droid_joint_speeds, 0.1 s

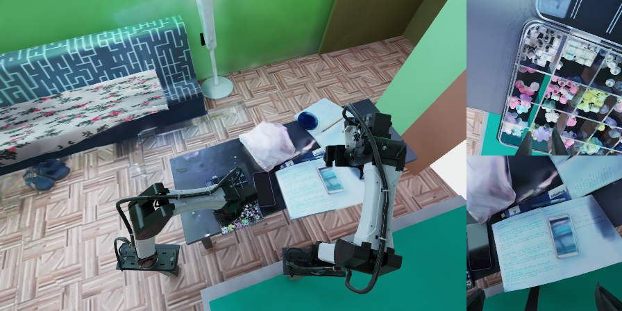R joints -12 78 99 -84 -6 -11, 277 -349 310, 47 1 -88, 2 -100 0, 92. L joints -63 108 73 -57 0 -103, 147 17 41, -1 2 -100, 64 -77 -3, 15. Camera -142 -20 993, 52 2 -85, 3 -100 -1

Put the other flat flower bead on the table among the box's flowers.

[0.00, 0.00, 0.00, 0.00, 0.00, 0.00, 0.00, 0.00, -0.03, -0.03, 0.01, 0.00, 0.00, 0.70]
